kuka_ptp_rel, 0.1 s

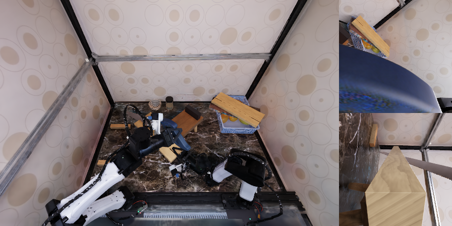R joints 59 105 24 82 9 -91, 236 47 139, 63 77 0, -1 1 100, 19. L joints -46 53 53 -8 11 -52, 219 39 365, 55 -82 -13, -43 -41 80, 28. Camera -121 74 891, 65 0 -76, -1 -100 -1

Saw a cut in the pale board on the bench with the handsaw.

R: GRIP(0.0)
L: PTP_REL {A1 -0.03, A2 -0.01, A3 0.01, A4 0.02, A5 -0.08, A6 -0.02}
L: GRIP(0.0)
